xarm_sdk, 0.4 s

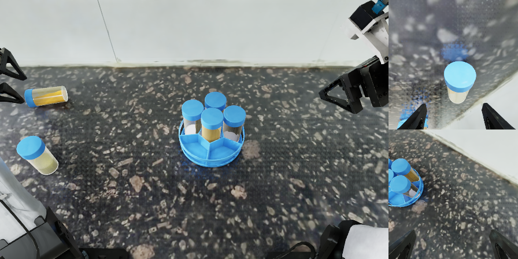R 285 -264 197, 54 39 -75, 58 -82 -1, 94. L 386 440 78, 20 -35 -91, 96 23 12, 71. Camera -78 -1 547, 59 2 -81, 2 -100 -1
right.set_servo_cartesian([284.5, -264.3, 196.9, -179.3, -41.5, 34.8])
right.set_gripper_position(847)
left.set_servo_cartesian([385.7, 440.0, 78.4, 172.2, 22.6, 100.6])
left.set_gripper_position(640)

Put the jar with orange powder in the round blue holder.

right.set_servo_cartesian([284.7, -264.1, 197.0, -179.3, -41.5, 34.8])
left.set_servo_cartesian([387.8, 448.5, 80.1, 172.0, 19.9, 101.2])
left.set_gripper_position(647)
